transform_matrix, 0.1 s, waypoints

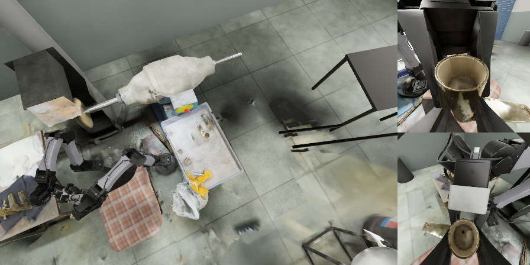R -228 123 235, 18 87 -47, 98 -20 0, 38. L -228 120 193, -37 -90 -23, -92 38 0, 39. Camera -254 -538 1336, 30 -3 -95, -7 -100 1
right matrix: 0.093 0.980 0.178 -0.228 0.457 -0.201 0.867 0.123 0.885 0.000 -0.466 0.235; gripper: 0.038
left matrix: -0.093 -0.925 -0.369 -0.228 -0.216 0.381 -0.899 0.120 0.972 -0.004 -0.235 0.193; gripper: 0.039

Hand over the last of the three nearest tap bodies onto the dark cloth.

right matrix: 0.105 0.975 0.197 -0.223 0.445 -0.223 0.867 0.118 0.889 -0.004 -0.458 0.244; gripper: 0.070
left matrix: -0.060 -0.935 -0.351 -0.224 -0.203 0.355 -0.912 0.116 0.977 0.016 -0.211 0.201; gripper: 0.000
